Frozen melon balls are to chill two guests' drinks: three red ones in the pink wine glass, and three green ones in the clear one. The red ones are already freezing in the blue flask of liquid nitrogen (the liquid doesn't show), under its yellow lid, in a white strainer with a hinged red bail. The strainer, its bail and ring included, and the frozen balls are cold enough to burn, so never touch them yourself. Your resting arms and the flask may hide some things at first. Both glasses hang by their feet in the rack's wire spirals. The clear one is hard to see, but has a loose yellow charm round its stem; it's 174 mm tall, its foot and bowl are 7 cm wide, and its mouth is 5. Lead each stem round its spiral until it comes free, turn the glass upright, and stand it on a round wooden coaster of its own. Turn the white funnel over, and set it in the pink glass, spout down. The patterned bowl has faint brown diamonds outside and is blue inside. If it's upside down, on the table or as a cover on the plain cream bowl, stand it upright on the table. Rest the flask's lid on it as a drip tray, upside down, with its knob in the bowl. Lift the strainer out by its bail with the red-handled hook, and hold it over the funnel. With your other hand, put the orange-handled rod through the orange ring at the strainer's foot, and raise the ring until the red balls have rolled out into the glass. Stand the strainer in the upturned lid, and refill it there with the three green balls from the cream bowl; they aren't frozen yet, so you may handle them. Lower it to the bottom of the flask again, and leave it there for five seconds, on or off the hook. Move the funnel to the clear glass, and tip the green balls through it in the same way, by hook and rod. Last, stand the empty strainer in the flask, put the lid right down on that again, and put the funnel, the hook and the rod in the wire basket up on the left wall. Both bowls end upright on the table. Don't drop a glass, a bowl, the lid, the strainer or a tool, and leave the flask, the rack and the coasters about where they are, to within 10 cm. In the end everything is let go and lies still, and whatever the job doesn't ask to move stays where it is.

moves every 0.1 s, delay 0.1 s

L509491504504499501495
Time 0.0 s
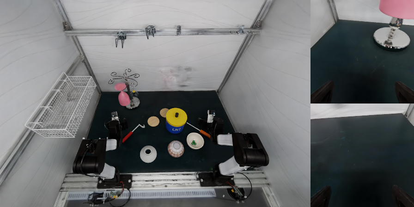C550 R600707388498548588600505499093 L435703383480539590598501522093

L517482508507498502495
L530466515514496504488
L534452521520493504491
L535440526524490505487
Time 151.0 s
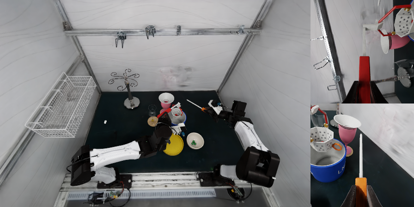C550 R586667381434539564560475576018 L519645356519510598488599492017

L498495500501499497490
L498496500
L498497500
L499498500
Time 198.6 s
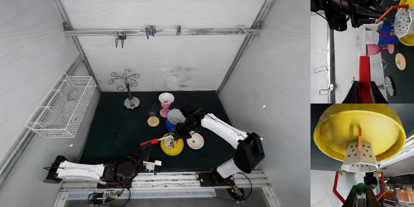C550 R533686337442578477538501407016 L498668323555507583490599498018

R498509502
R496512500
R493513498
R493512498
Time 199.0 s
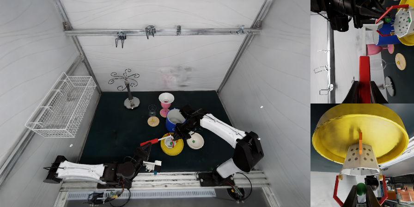C550 R532689337442578477537500407016 L498668323555507583490599498018

R493510500
R496507502
R497505502
R499504502501501499514
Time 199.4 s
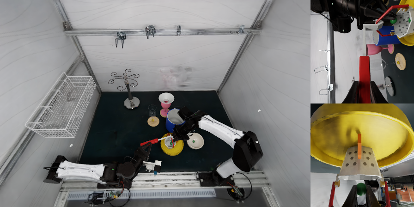C550 R531691336442578477537500407016 L498668323555507583490599498018

R500503501500500499506
R500503500
R500502500
hold
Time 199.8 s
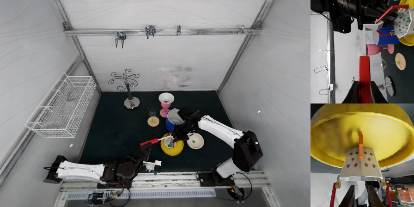C550 R530691336442579477536500407022 L498668323555507583490599498018

hold
hold
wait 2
R505487503502500502500
R510475505503499504500
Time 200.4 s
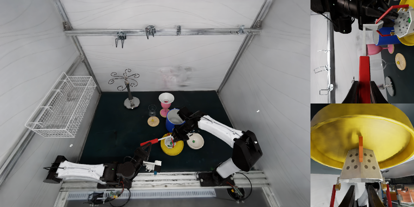C550 R530692336443579477536499407022 L498668323555507583490599498018

R522469510505500501500
R531466512507500498500
R545487509507502488500
R556509504507503479500
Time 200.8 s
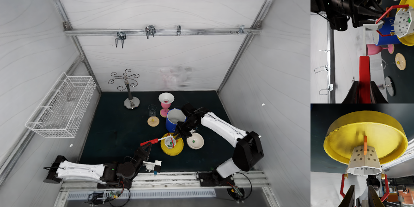C550 R537685341445581482534502406022 L498668323555507583490599498018

R563524504508505472500
R566530507510505468500
R569527509512505466505
R572523512513505466505
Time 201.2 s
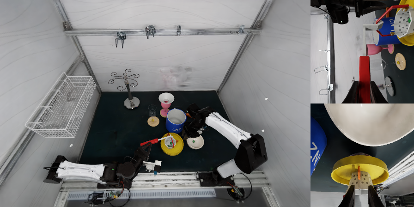C550 R554694342468594489529499404023 L498668323555507583490599498018

R565518509511506469500
R556515506508506472500
R537508504506504481500
R523502504505503488500
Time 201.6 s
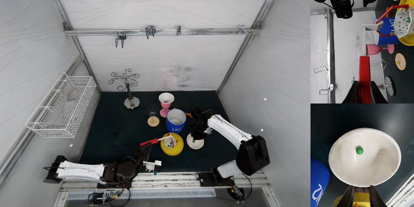C550 R570700344495600496525498403026 L498668323555507583490599498018

R513499503504502494500
R509498502503502496500
R508498501502502498500
R507498501502502498500
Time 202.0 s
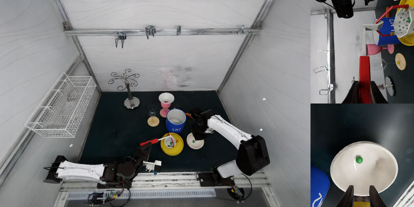C550 R572701345499600498524498403026 L498668323555507583490599498018

R505498500
R504497500
R502498500
hold
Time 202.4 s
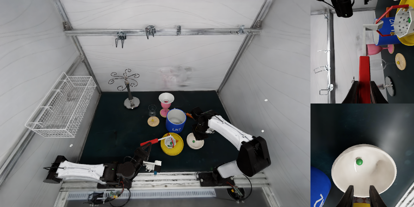C550 R573700345500600500523500403026 L498668323555507583490599498018

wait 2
R500506500
R500511501
R500522502
R500529505
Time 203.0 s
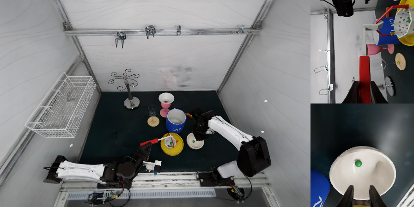C550 R574702344500600499523499403026 L498668323555507583490599498018

R499529507
R498526509
R497516509
R497509508
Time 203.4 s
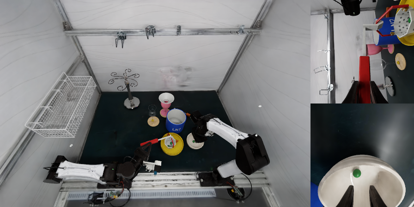C550 R574710345500600499522499402026 L498668323555507583490599498018

R497505506
R498505503
R499505502
R499505502
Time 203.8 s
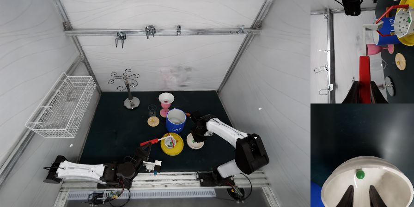C550 R574710346500600501521501402026 L498668323555507583490599498018

R499506501
R499507501
R499509500
R500512500
